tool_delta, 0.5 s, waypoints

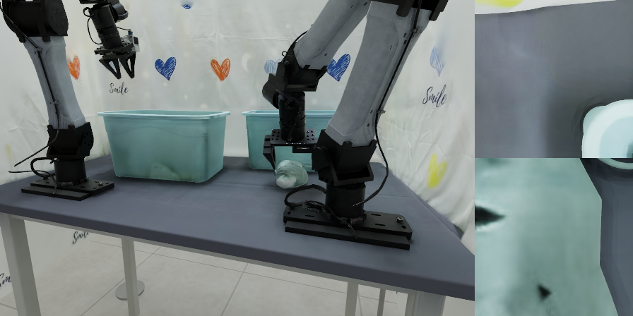R 144 163 680, 14 90 42, 97 -4 -23, 94. L -364 -80 917, 14 90 42, 96 -1 -29, 49. Camera 214, 0 21 98, 100 0 0

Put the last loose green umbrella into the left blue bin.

R498491530504503499501 L500500500500500500501
